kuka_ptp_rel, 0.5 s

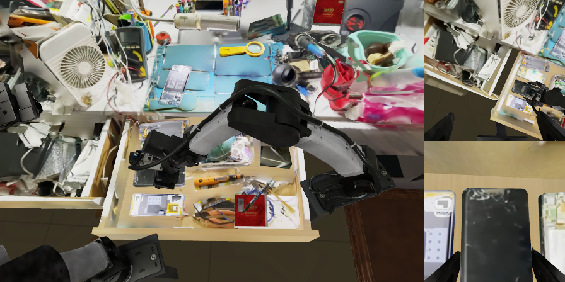R joints 61 141 84 -2 -4 -7, 247 170 -94, 18 50 -84, 94 -35 0, 77. L joints 12 77 99 -83 6 10, 276 353 305, 49 1 -87, 1 -100 -1, 92. Camera -110 69 714, 45 -10 -89, -32 -94 -6

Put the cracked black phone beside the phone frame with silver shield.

R: PTP_REL {A1 0.01, A2 1.89, A3 0.29, A4 1.28, A5 0.02, A6 0.49}
R: GRIP(70.6)
